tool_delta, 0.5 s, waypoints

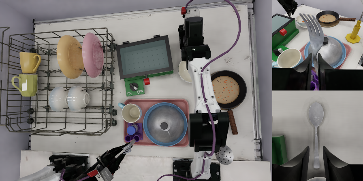R 73 808 288, -5 77 63, 100 0 8, 26. L -162 668 -155, 79 1 62, 62 7 -78, 9. Camera 876, -19 98 8, 98 19 0

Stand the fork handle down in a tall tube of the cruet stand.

R500500500500500500501 L486500500500501499491
